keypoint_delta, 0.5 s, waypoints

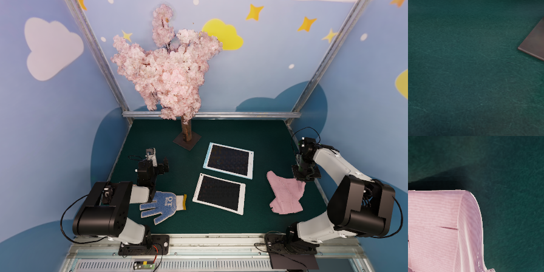R 494 703 306, 31 95 -8, 93 -32 -15, 9. L -249 723 427, -7 39 92, 100 1 8, 95. Camera 799, 1 77 64, 100 -1 0

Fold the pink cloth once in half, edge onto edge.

R388501512569473502555463508 L500500500
